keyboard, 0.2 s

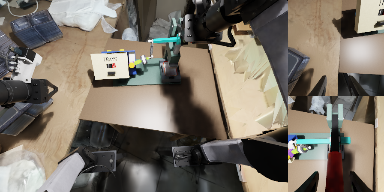R 156 287 340, -3 82 57, 100 0 6, 54. L -318 373 192, 5 85 52, 100 0 -8, 38. Camera 599, 1 91 41, 100 -1 0

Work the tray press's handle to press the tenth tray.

R> d3 r10 s12 L> x1
